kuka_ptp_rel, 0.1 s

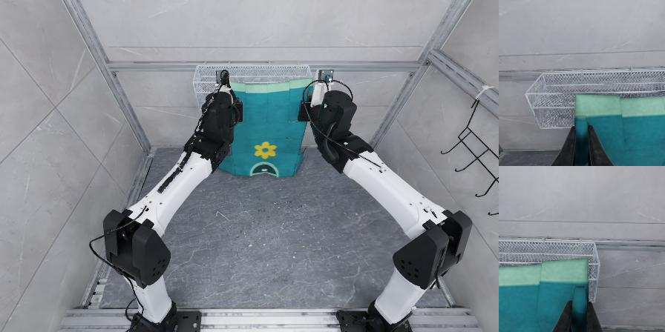R joints 26 105 104 2 25 -2, 537 -127 438, 100 1 1, 1 -100 2, 11. L joints -27 105 104 2 -26 2, 542 131 431, 100 1 -1, 1 -100 -2, 12. Camera -47 64 799, 64 0 -77, 0 -100 0

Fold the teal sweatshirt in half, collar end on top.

R: PTP_REL {A1 -0.03, A2 0.11, A3 0.15, A4 -0.11, A5 -0.02, A6 -0.04}
R: GRIP(0.0)
L: PTP_REL {A1 0.06, A2 0.06, A3 -0.09, A4 0.30, A5 0.01, A6 0.14}
L: GRIP(0.0)
